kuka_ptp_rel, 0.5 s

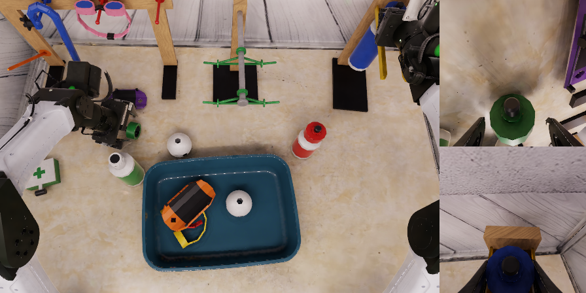R joints -6 128 117 -13 -3 -1, 652 -376 246, 92 -6 -40, -7 -100 -2, 46. L joints -2 123 92 -46 17 -79, 456 239 42, 21 -30 -93, 93 -23 28, 71. Camera 154 -4 754, 34 1 -94, 2 -100 0

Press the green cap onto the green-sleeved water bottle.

R: PTP_REL {A1 -0.10, A2 -0.18, A3 -0.51, A4 0.75, A5 0.00, A6 0.03}
R: GRIP(31.2)
L: PTP_REL {A1 -0.17, A2 0.14, A3 0.30, A4 -0.23, A5 -0.43, A6 0.03}
